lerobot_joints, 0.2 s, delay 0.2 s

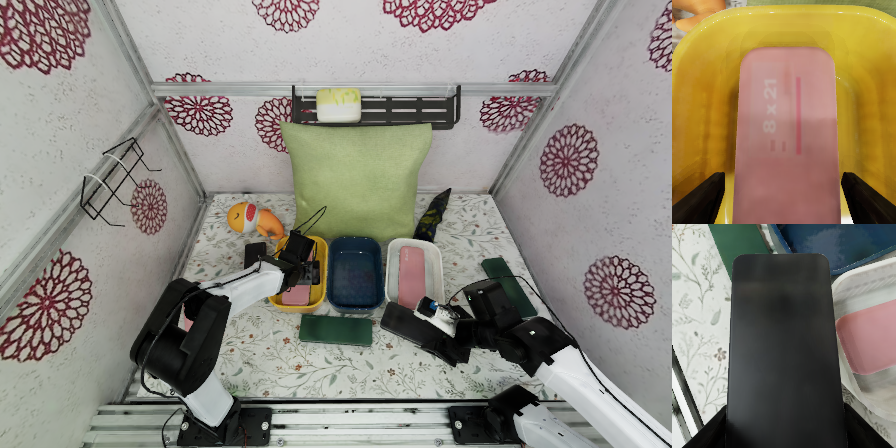R joints 22 49 35 -48 -21 -34, 170 -170 111, 28 48 -83, 88 -47 2, 70. L joints -25 98 57 -18 -14 -21, 377 171 50, 53 1 -85, -2 -100 -3, 86. Camera -57 58 793, 64 0 -77, -1 -100 0
{"right_j1.pos": 22.5, "right_j2.pos": 48.8, "right_j3.pos": 34.8, "right_j4.pos": -48.0, "right_j5.pos": -20.7, "right_j6.pos": -34.1, "right_grip.pos": 82, "left_j1.pos": -24.9, "left_j2.pos": 98.3, "left_j3.pos": 57.2, "left_j4.pos": -18.0, "left_j5.pos": -14.3, "left_j6.pos": -20.7, "left_grip.pos": 100}

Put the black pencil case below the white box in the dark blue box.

{"right_j1.pos": 23.0, "right_j2.pos": 47.9, "right_j3.pos": 39.7, "right_j4.pos": -54.2, "right_j5.pos": -22.1, "right_j6.pos": -33.3, "right_grip.pos": 67, "left_j1.pos": -10.5, "left_j2.pos": 103.6, "left_j3.pos": 86.1, "left_j4.pos": -51.4, "left_j5.pos": -5.4, "left_j6.pos": -14.4, "left_grip.pos": 100}
